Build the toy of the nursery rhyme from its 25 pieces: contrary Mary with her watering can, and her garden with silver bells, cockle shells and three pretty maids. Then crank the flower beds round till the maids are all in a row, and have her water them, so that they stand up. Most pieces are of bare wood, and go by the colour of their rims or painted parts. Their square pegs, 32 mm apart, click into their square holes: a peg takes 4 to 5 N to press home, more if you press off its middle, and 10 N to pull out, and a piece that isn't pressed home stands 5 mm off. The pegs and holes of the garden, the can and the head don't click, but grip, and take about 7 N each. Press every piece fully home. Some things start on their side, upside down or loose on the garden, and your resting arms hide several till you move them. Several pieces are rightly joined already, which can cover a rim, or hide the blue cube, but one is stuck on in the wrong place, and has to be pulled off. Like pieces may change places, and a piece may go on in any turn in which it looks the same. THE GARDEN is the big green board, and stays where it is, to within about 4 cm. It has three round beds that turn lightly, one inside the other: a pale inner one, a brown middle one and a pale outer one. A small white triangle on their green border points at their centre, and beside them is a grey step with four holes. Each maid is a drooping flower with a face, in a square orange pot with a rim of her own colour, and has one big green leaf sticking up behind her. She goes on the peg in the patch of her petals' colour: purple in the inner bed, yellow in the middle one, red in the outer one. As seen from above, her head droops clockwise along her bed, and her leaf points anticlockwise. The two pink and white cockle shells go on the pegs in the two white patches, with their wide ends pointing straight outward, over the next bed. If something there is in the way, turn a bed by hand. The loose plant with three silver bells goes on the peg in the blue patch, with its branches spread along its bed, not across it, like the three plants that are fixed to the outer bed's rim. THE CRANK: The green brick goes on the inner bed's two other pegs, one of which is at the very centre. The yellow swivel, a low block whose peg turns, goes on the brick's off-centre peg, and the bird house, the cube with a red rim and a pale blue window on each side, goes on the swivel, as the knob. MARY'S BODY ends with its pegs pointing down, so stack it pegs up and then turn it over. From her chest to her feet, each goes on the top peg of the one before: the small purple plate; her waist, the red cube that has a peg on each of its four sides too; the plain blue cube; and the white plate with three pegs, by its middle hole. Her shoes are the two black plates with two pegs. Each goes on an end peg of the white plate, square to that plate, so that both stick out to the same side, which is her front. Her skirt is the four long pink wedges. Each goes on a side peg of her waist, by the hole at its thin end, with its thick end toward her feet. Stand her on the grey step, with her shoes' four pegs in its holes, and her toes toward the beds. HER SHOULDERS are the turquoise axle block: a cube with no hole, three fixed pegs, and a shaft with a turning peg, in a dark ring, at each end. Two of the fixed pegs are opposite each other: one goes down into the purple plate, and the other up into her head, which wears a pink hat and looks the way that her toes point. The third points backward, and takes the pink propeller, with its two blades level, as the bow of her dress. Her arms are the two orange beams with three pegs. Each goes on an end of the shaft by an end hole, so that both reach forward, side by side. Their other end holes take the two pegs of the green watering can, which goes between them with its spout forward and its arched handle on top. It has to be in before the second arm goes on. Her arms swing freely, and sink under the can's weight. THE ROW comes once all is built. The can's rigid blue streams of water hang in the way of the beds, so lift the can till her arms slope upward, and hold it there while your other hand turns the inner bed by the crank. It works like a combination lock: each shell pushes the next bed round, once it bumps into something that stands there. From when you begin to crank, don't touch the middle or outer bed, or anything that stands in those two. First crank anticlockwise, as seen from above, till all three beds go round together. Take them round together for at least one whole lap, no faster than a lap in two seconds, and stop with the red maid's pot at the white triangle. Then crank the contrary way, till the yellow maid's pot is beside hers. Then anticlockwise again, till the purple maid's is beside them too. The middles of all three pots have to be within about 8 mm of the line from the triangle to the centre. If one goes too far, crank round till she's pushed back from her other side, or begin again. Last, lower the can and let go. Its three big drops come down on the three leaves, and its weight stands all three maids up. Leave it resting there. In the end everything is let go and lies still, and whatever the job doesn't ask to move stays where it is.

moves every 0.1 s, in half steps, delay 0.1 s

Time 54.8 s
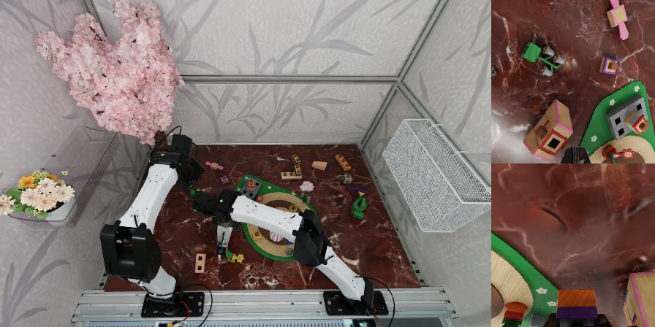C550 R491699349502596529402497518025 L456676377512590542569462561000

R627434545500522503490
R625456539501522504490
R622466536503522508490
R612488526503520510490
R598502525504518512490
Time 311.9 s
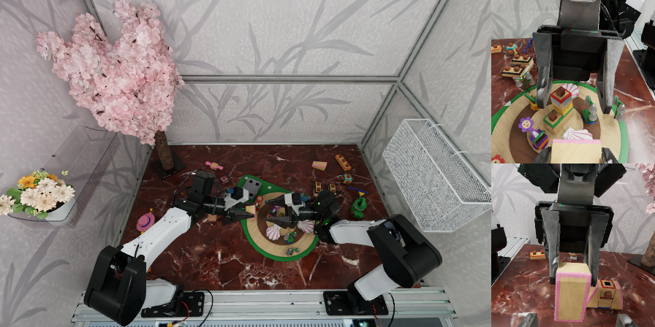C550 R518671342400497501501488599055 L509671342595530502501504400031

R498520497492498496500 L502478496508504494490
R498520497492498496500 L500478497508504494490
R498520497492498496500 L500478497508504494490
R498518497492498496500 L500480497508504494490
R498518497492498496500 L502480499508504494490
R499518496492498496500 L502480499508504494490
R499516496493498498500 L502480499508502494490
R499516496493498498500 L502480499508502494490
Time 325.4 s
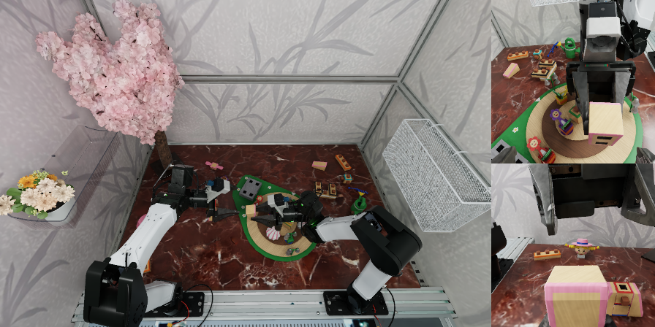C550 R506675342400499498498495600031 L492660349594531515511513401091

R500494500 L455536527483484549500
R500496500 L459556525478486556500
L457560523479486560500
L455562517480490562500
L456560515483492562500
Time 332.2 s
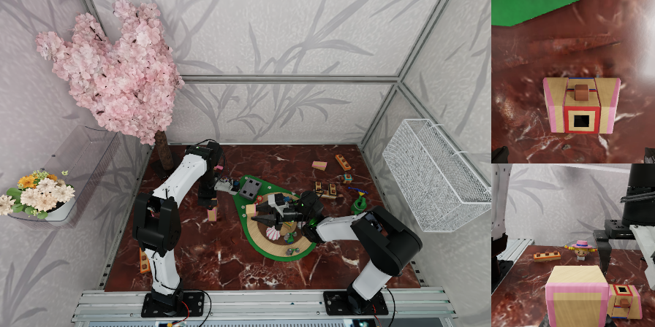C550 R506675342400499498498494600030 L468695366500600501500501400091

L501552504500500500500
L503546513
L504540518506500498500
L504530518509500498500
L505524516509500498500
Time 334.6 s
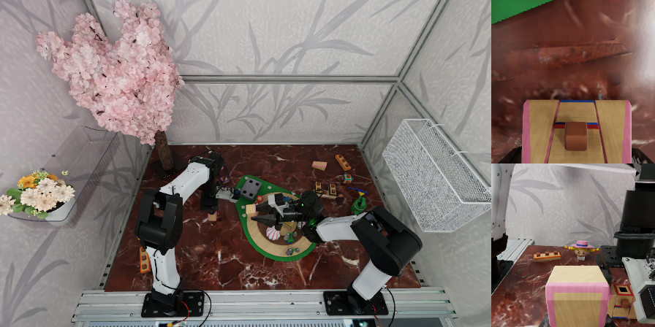C550 R506675342400499498498494600030 L468706367500600501500501400069

L500500500500500500460
L500500500500500500460
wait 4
L501474504502500499490
L503448508505500496490
L510404510512498493490
L516368510517494489490
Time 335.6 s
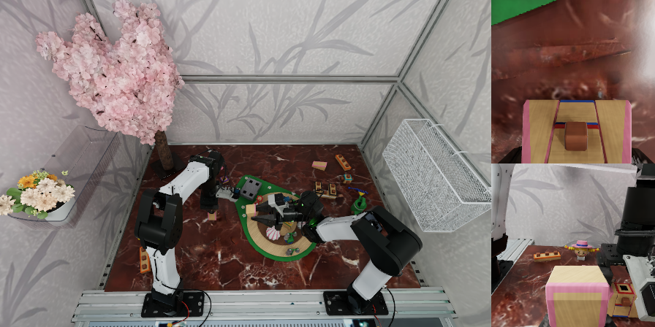C550 R506675342400499498498494600030 L469701369501600503501503400069

L529338488520478477490
L540318466520466467490
L548334445513452455490
L553360438505444448490
L551400442496438442490
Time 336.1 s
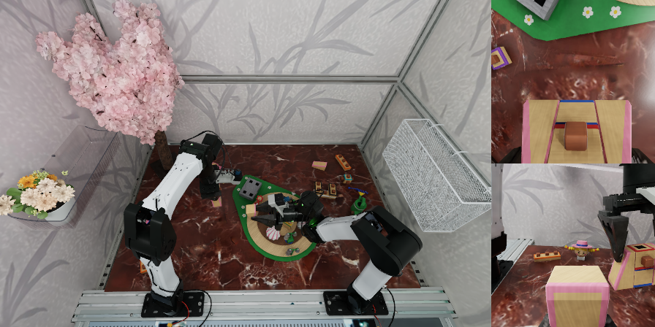C550 R506675342400499498498494600031 L474676366515598516521512403069

L551420452490436442490
L549430469487436439490
L547436476486436437490
L543440489487438434490
L540438499487438434490
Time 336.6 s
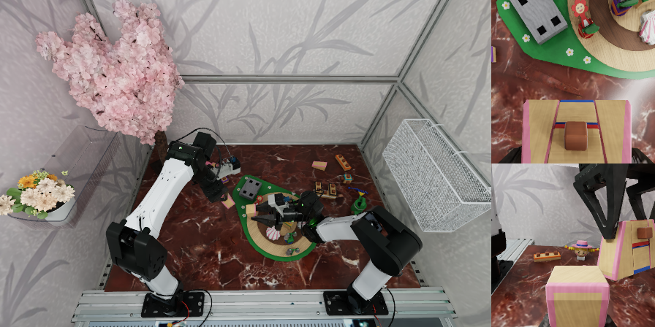C550 R506675342400499498498494600031 L482668358539591516560488421069

L533434512487438431490
L530430519488440430490
L523430526487442429490
L519426531489446427490
R489498511490508500490 L511424537490450426490
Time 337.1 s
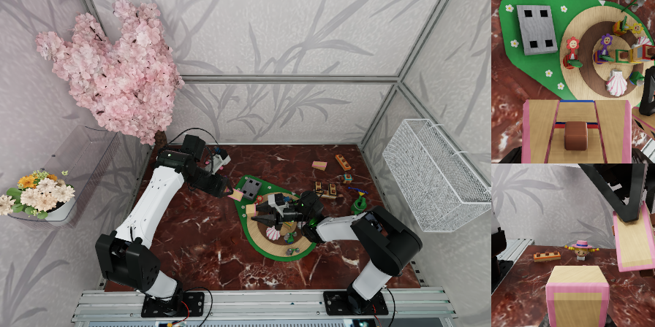C550 R506675342400499498499495600031 L484664360560577523576454454069

R477498523481514502490 L505422542489452425490
R461494541465528507490 L493422549492456422490
R445490556453538511490 L484420554494458421490
R437492569442546517490 L464432561495462420490
R439494578436552522490 L449440568500466419490
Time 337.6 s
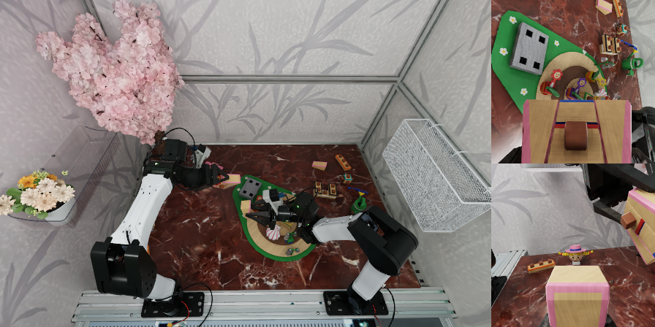C550 R499673346401497511511513599031 L479662368575557535564424487069

R446492580435556528490 L442476566506474429490
R452490578435558533490 L441508561510484441490
R460488572435556541490 L462526545515496460490
R467490569436556545490 L476534534517502474490
R474492561438554551490 L493514521523506484490
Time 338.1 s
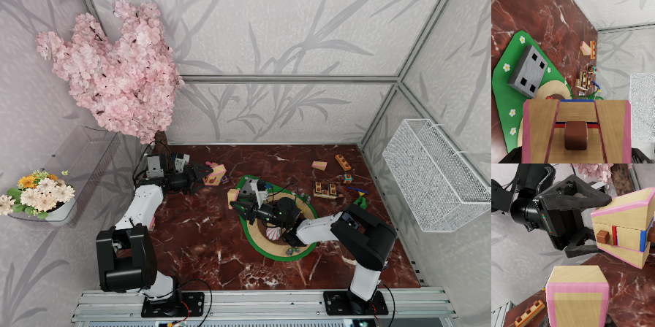C550 R487673356411492545533556576031 L468676378581536546537407508069

R478494556441554554490 L498496514527508492490
R484494548443552557490 L500470513529508495490
R489496541446550560490 L499458511527506499490
R496500537448550564490 L498458507524506499490
R498506530449550565490 L498462504522506498490
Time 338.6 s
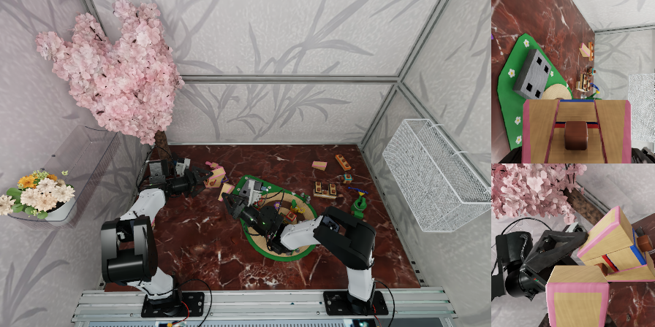C550 R481672361431486571526586543031 L468677379582533546535407504069

R500512523452548568490 L498462504522506498490
R504518518453546570490 L498462504522506498490
R504522515456546570490 L498462504522506498490
R506528511459544571490 L498462504520506500490
R500532510465542568490 L498464504520506500490
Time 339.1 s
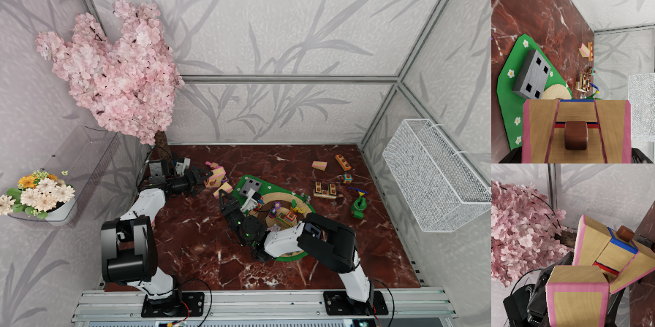C550 R479672362458484589494599515031 L468677379582533546535407503069

R497540510467540564490 L498462504520506500490
R490540523472536555490 L498464504519504498490
R485538532477530546490 L498464504519504498490
R482534539484522528490 L498464504519504498490
R482536539490514513490 L498464504519506498490
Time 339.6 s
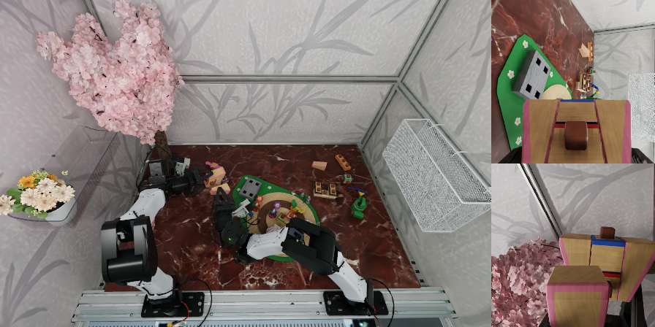C550 R475673366480485597462592506031 L468677379582533546536407503069

R490534526493508501490 L500464503519506498490
R496530518495504494490 L500464503519504498490
R501530512495504491490 L500464503519504498490
R499530508497502490490 L498464504519506498490
R498528507498502491490 L498466501517506499490
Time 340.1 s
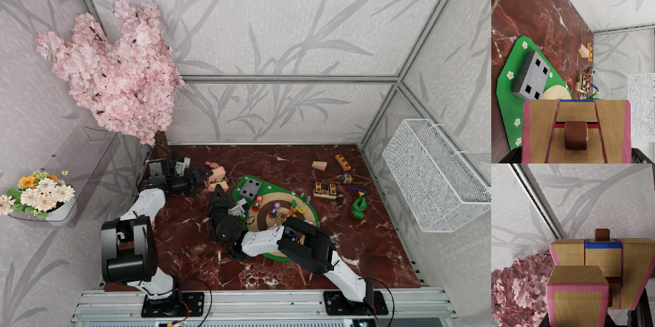C550 R475673368482486597459591506031 L468677379582532546536407502069

R498528507498502491490 L498466501517506499490
R497528505498502491490 L498466501517506499490
R498528507498502491490 L498466501517506499490
R498528507498502491490 L498464501516504498490
R498528507498502491490 L500466503516504498490
R498528507498502491490 L498468504516504498490
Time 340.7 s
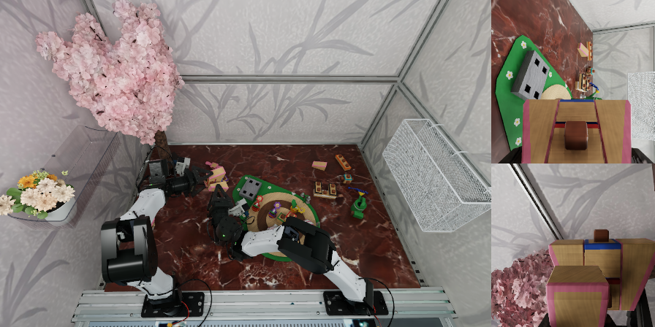C550 R475673368482486597459591506031 L468677379583532546535406501069

R498528507498502491490 L498468504516504498490
R497526505498502491490 L498468504514502499490
R498518504497502492490 L498468504514502499490
R497508502 L498470504514502499490
L497470505514502499490
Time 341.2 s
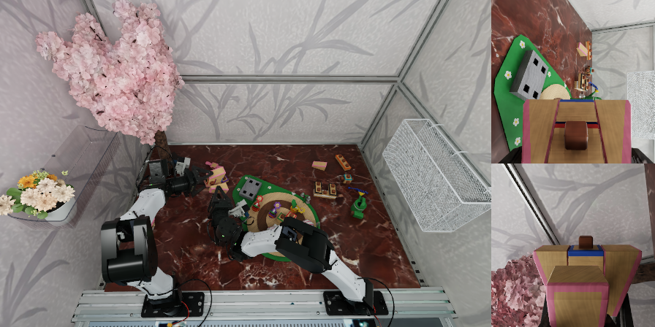C550 R475677369482488598463593505031 L468677379583532546535406501069

L497468505514502499490
R498496501 L497468505514502499490
R497496500 L498470504514502499490
R498496501 L498470504514502499490
R498496501 L498470504514502499490
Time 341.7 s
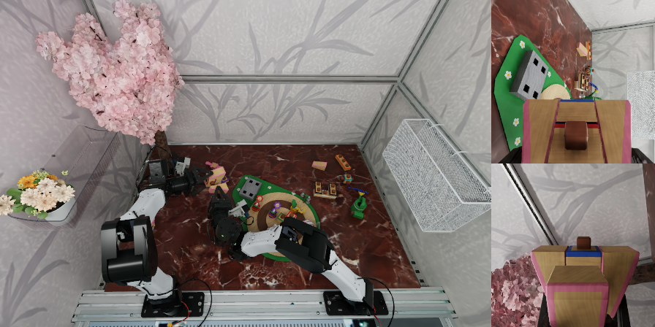C550 R475677369482488598463593505031 L468677379583532546535406501069

R500496500 L498470504514502499490
R500496500 L498470504514502499490
R500496500 L497472502513502500490
R500496500 L498474501510502500490
R500496500 L498480501507502499490
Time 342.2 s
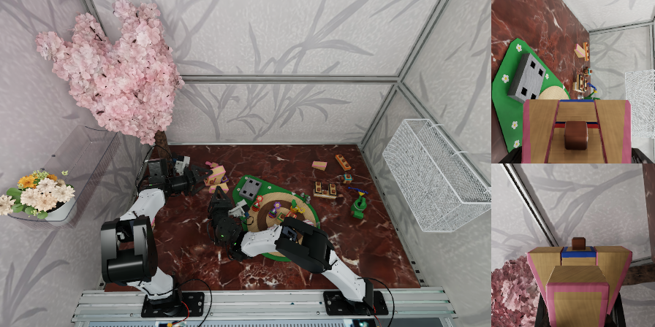C550 R475677369482488598463593505031 L468675379584530546535406498069

R500496500 L498482501507502499490
R500496500 L498482501507500499490
R499494498 L500484503507500502490
R500494500 L500484503506500501490
R500494500 L500486500
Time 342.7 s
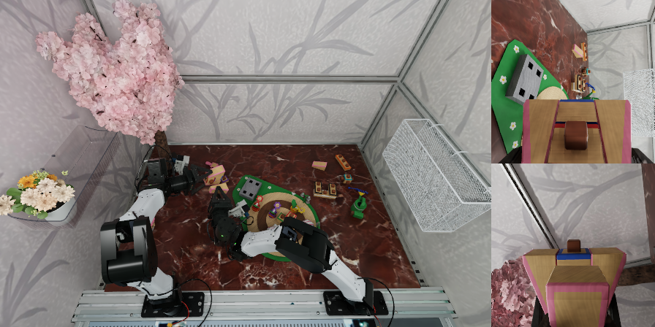C550 R475677369482488598464593504031 L468674379584529546534406497069

R500494500 L500486500
R497496505 L500486500
R496496511499500498490 L500486500
R495498514 L500486500
R497506515496500495490 L500488500
R496508508 L501490502
R495506504 L500492503
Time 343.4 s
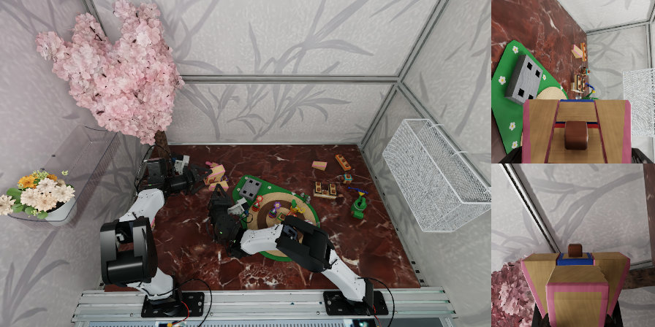C550 R475677371483490598465594504031 L468674379584529547534406496069

R494504499 L501492502
R494502499 L501492502
R494502499 L501492502
R494500499 L500492500
R496500498 L500492500
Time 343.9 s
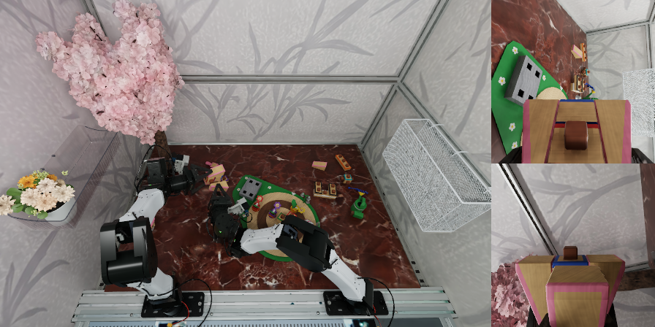C550 R475677371483490598466594503031 L468674379584528547534406495069

R496500498 L500492500
R496500498 L500492500
R496500498 L500492500
R496500498 L500494500
R496500498 L501496502
R496500498
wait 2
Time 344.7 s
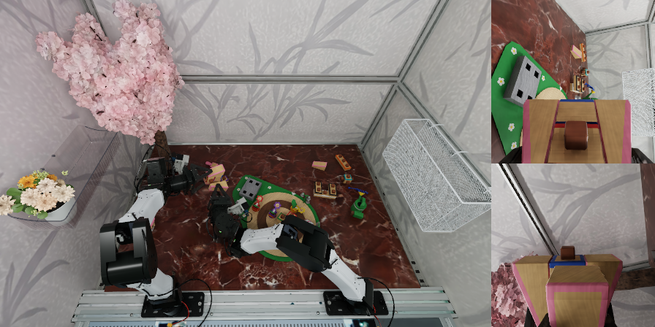C550 R474677371483490598465594503031 L468673379584528547535406495069

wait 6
R501496502
R501492502503500500490
R500490503
R498486501506500501490
R500486500
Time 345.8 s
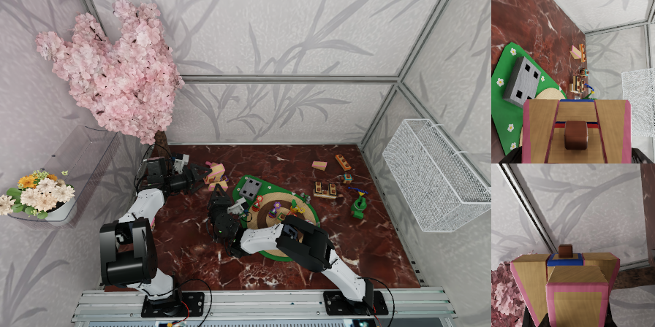C550 R474676371482490598465594504031 L468673380584528547534406495069

R501488502
R501494502
R501496502
R501496502
hold
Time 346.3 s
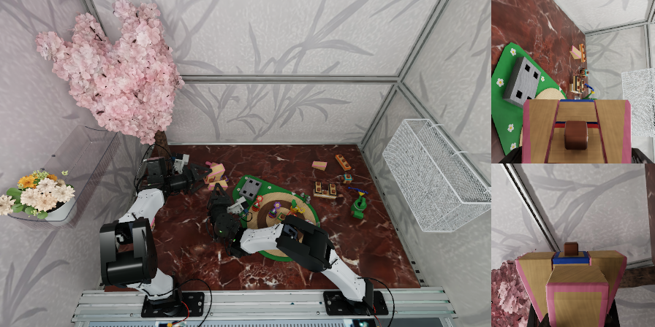C550 R474676371482489598465594504031 L468673380584528547534406495069

hold
hold
hold
hold
hold
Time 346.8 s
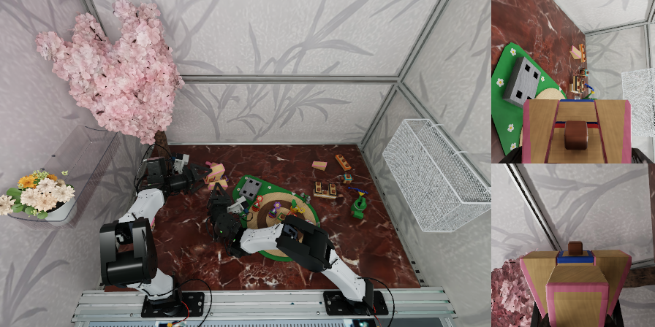C550 R474675371482488598465593505031 L468673380584528547534406495069

R498504501
R498506501
R500504500
hold
hold
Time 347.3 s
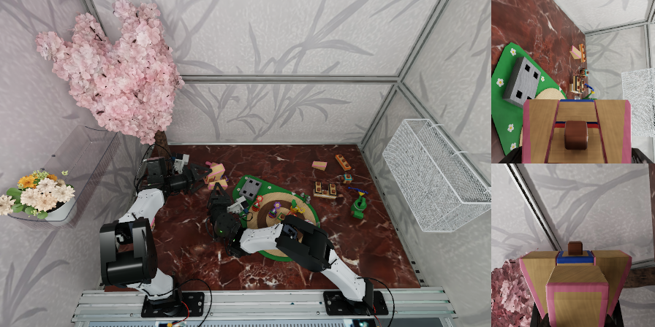C550 R474675372482487598465593506031 L468673380584528547534406495069

hold
R500502503
R499500506
R501498507
R498498507
R498500504
R497502502
R496504501
R497504500
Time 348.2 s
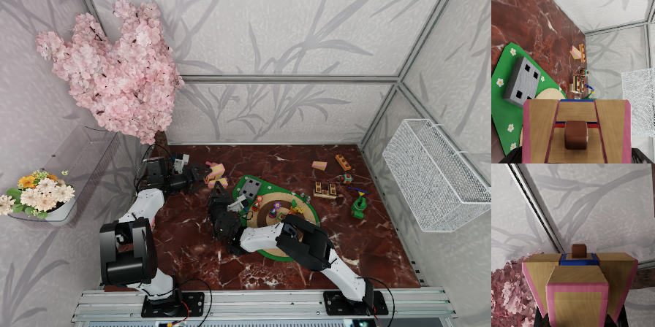C550 R474674372483487598464593506031 L468673380584528547534406495069

R497504500
R497506500
R498506501
R498506501
R496506501
R496508501
R494508499
R494510499
R494510499
R496508498
R496508498
R497506500
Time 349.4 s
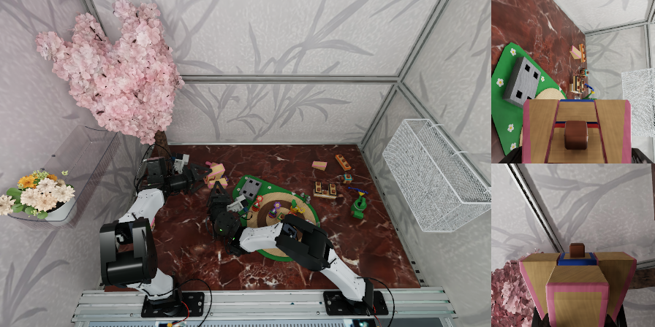C550 R474674373483487598464593506031 L468673380584528547534406495069

R496506498
R496506498
R496506498
R496506498
R496508501496500495490
R495508504
R495506504
R497504505
R498504504
R500504503
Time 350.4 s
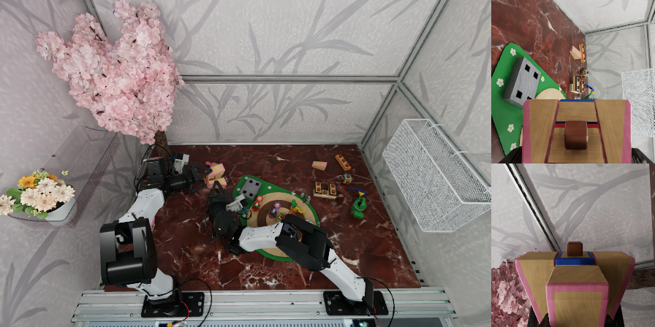C550 R473675373482488598466594505031 L467673380584528547535406494069

R500504503
R500504503
R500504503
R500504503
R500504503
R500504503
R501504504
R502502506
R502502506
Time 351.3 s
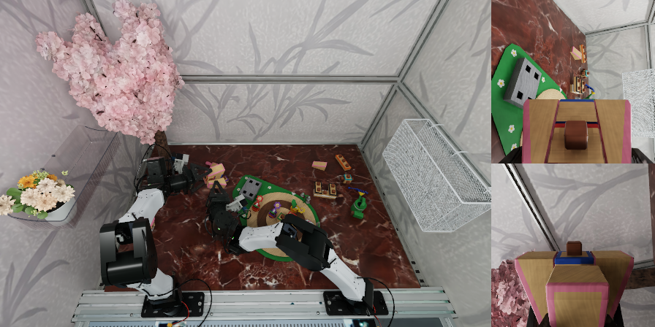C550 R473675373482489598466594505031 L467673380583528548535406495069

R502502509
R503502508
R502502506
R502502506
R502502506
R502502506
R502502506
R502502506
R502502506
R502502506502500499490
R503502508
R503502508
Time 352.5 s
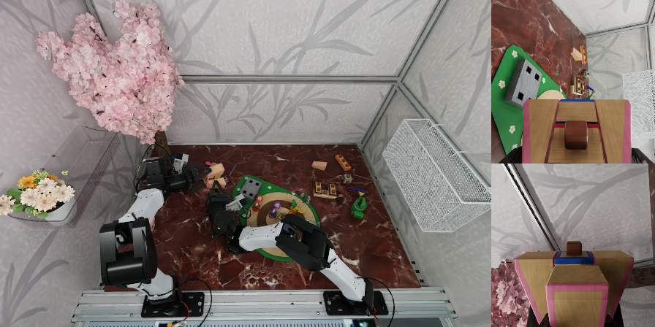C550 R472675373481488598465594505031 L467673380583528548535407495069

R505502509
R503502508
R505502509
R505502506
R505502506 L502500496
R505502506 L502500496
R506500508 L502500496
R505502506 L502500496
R505502506 L502500496
R505500506 L502500496
R505500506 L502500496
R505502506 L502500496
R505500506 L502500496
R503502508 L503500498
R502502509 L503500498
R501502512
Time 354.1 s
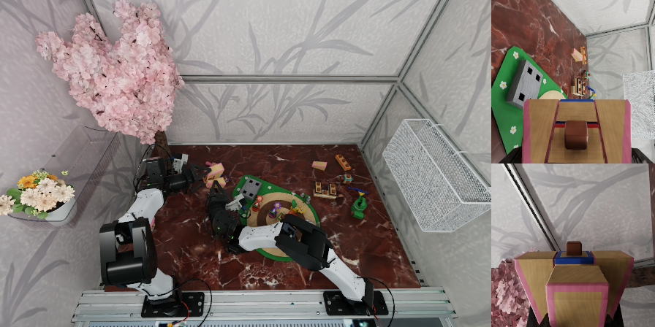C550 R472675373481488598465594505031 L466673380583528549535407494069

R501502512 L505500496
R504502512 L505500496
R504502512 L506500495
R506502511 L506500495
R506502511 L506502495
R506504511 L506502495
R506504511 L506502495
R506504511 L506502495
R506504511 L506502495
R505496519502500499490 L511498489496506495490
R504490525503500500490 L515494480497510492490
R506484531504500502490 L525500467490514487490
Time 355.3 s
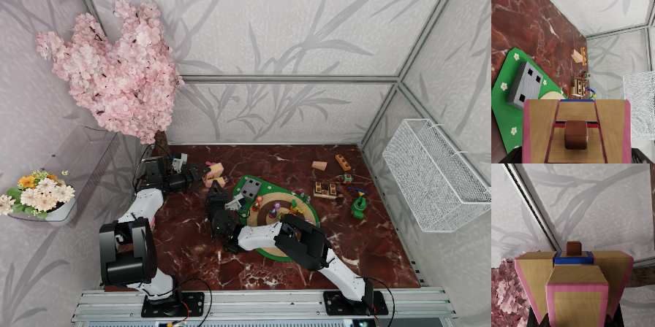C550 R471674374481488597464593505031 L466672381582528549536407494069

R510480535505500503490 L535506454482520484490
R515474539502500503490 L546510441481526482490
R516468543498500504490 L554512430480530478490
R515470542501504504490 L553514428476526476490
R514472540505508503490 L553516428472522474490
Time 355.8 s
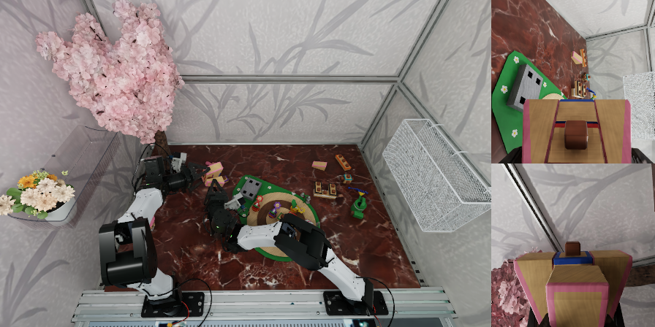C550 R471674374481488597463593504031 L465672381582528550536407492069

R518474539511504504490 L554514430466526473490
R518474539517500505490 L554512430461528472490
R520472538514494502490 L554508430463534476490
R521470540510490500490 L554508432467538478490
R521472540500492497490 L554512430476536479490
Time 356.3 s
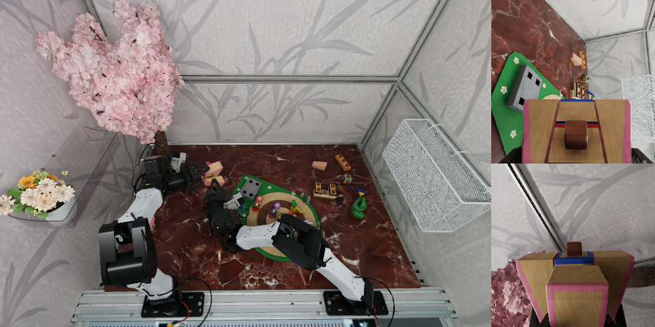C550 R470674376480484597461592507031 L465671382582529549536407494069

R520474535495496497490 L555516424480534478490
R517478522495502497490 L543510438485522481490
R514484514499506496490 L532506457488512484490
R513490507501506494490 L524498469491506489490
R511492501501506494490 L514492482497502492490
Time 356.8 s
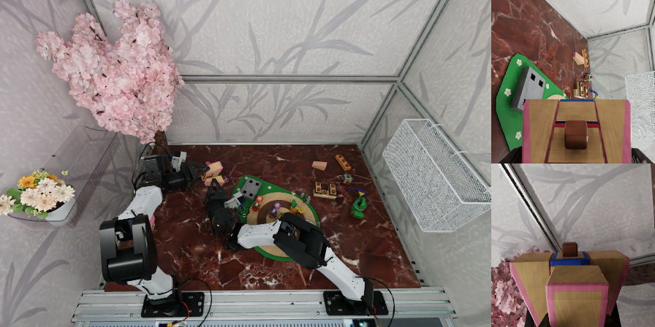C550 R470675376479487597463593504031 L465673382582528549537407493069

R511492501502506496490 L515490480498504494490
R511492501500506497490 L515490480499504496490
R511492501 L515490480
R511492501 L515490480
R510492503 L515490480
R511492501 L515490480499504496490
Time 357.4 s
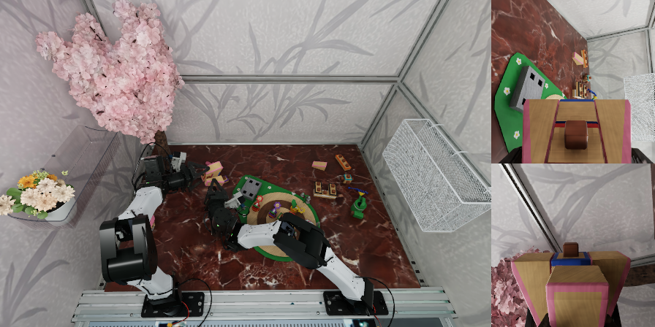C550 R470675376480487597464593505031 L465673382582528550536407494069

R511492504 L514492482
R509494505 L513492485
R509494505 L513492485
R509494505 L513492485
R514504486500502497490 L513498485
R518514465499500498490 L516504485496504498490
R522510463500500497490 L516504485
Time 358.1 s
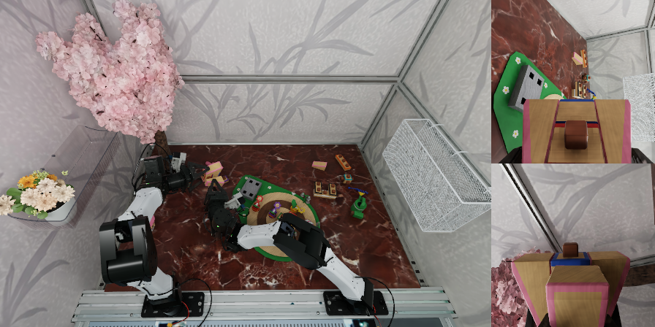C550 R471677375480487597464593505031 L466673381583528548535406494069

R520492464503502498490 L510500490
R515466468507502505490
R514456463507502509490 L489500509505492506490
R513458465505500509490 L487502513505490509490
R508456468505500509490 L486504514505490509490
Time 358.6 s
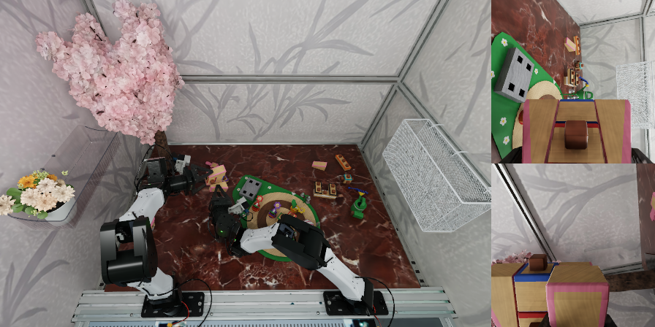C550 R474683373481490598470595504031 L469672378587526542530405495069

R504450476506498511490 L485504517505488509490
R502446483506500511490 L485502517507488509490
R499446486506498511490 L484502518507488509490
R499446488506498511490 L484502518507488509490
R497446487505498513490 L484502518507488509490
R496446485504498512490 L485502520507488509490
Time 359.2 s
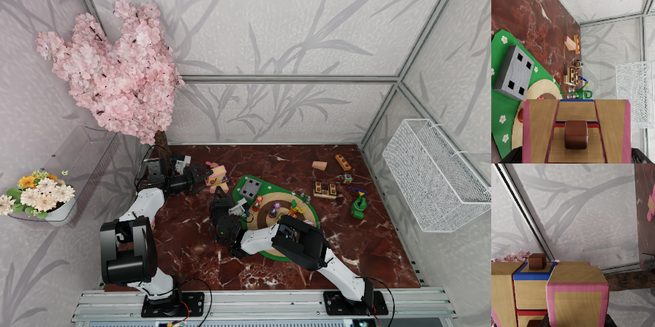C550 R474682373481490598470595504031 L469673377587526542530405496069

R496448482506498511490 L485502520507488509490
R496450482506498511490 L485502517507488509490
R496450482506498511490 L485502517507488509490
R498450484504498512490 L485502517507488509490
R498450484504498512490 L485500520507488509490
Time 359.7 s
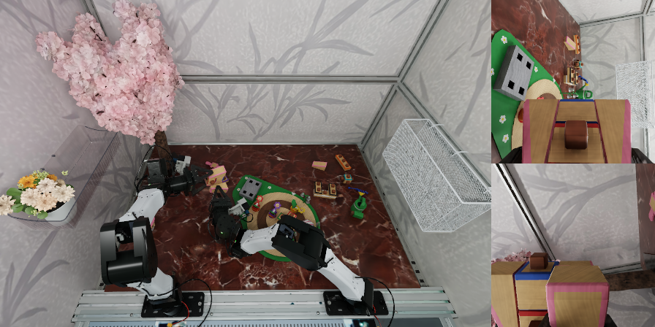C550 R474682373481489598470595504031 L469673377587526542530405496069

R498452484506498511490 L485502520506488511490
R498452484506498511490 L485502520506488511490
R496450482504498512490 L485502520506488511490
R496450482504498512490 L485502520506488511490
R496452482504498512490 L485502520506488511490
R499452483504498512490 L485502520506488511490
R499452483504498512490 L486502518506490508490
R499452483504498512490 L488500517506492508490
R499452483504498512490 L490498513505494506490
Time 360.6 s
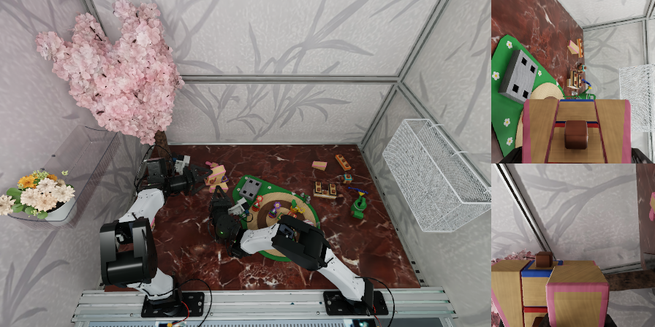C550 R474682373481489598470595504031 L468673378585528545533406495069

R499452483504498512490 L492500509504496505490
R500456487506498511490 L493498508502496503490
R500466487505498509490 L493498508
R499484488 L493498508
R498496491 L493498508
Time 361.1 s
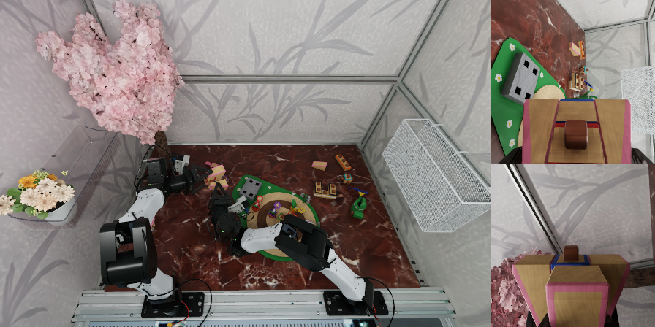C550 R474676372481487597465594506031 L468673379585528546534406496069

R498500494 L495498507
R498500494 L495496507
R497500492 L495496507
R497500492 L495496507
R498498494499502498490 L495496507
R496496495496502498490 L497496505
R496496495493504498490 L497496505
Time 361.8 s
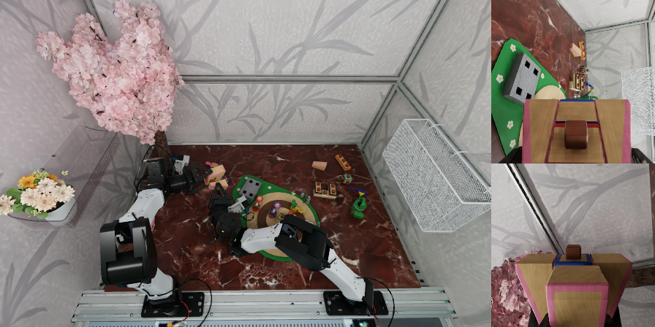C550 R474676372481487597466594506031 L468673379584528546534406496069

R496494495493504498490 L497496505
R496492495 L497496505
R496494495 L497496505
R496498495 L497496505
R496498495 L497496505
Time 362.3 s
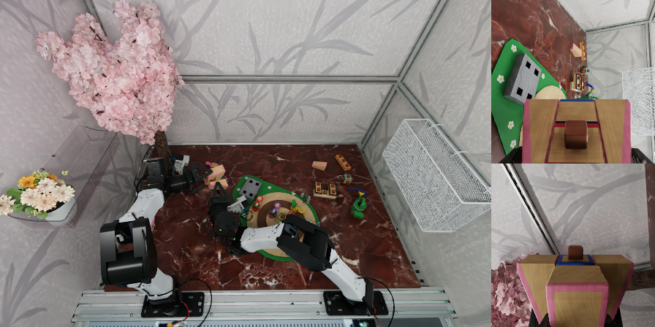C550 R474676372483490598467594504031 L468673379584529546534406496069

R496498495 L498494504
R496496495 L500494503
R498496494 L500494503
R498498494 L500494503
R498498494 L500494503
R499498496 L500494503
R498498497 L500494503
R498498497 L500496503
